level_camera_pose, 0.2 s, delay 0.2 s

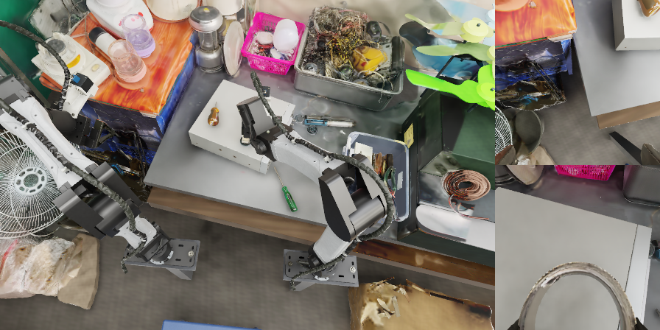R 58 730 546, 7 63 77, 100 -1 -8, 72. L -368 603 427, 26 82 51, 90 -2 -42, 92. Camera 884, 2 88 47, 100 -2 0
R515683387507563577600499492072 L408651357526582551590498458092

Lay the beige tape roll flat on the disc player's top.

R504683376515561578598498482067 L408651357526582551590498457093
